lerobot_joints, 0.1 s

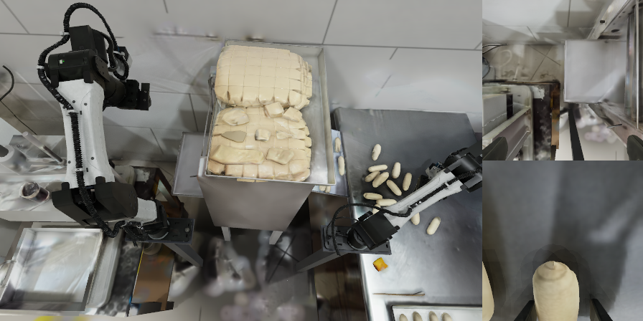R joints -57 152 96 -35 0 -34, 232 -674 15, -2 2 -100, -40 -92 -1, 41. L joints 14 77 97 -84 5 12, 273 363 487, 45 2 -89, 1 -100 -2, 94. Camera -183 43 1047, 46 2 -89, 5 -100 0
{"right_j1.pos": -57.4, "right_j2.pos": 152.4, "right_j3.pos": 95.5, "right_j4.pos": -34.9, "right_j5.pos": 0.4, "right_j6.pos": -33.9, "right_grip.pos": 43, "left_j1.pos": 13.9, "left_j2.pos": 77.0, "left_j3.pos": 97.1, "left_j4.pos": -83.7, "left_j5.pos": 5.1, "left_j6.pos": 12.2, "left_grip.pos": 100}

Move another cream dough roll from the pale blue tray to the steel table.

{"right_j1.pos": -55.9, "right_j2.pos": 144.2, "right_j3.pos": 93.0, "right_j4.pos": -41.2, "right_j5.pos": -0.5, "right_j6.pos": -33.7, "right_grip.pos": 47, "left_j1.pos": 13.9, "left_j2.pos": 77.0, "left_j3.pos": 97.1, "left_j4.pos": -83.7, "left_j5.pos": 5.1, "left_j6.pos": 12.2, "left_grip.pos": 100}
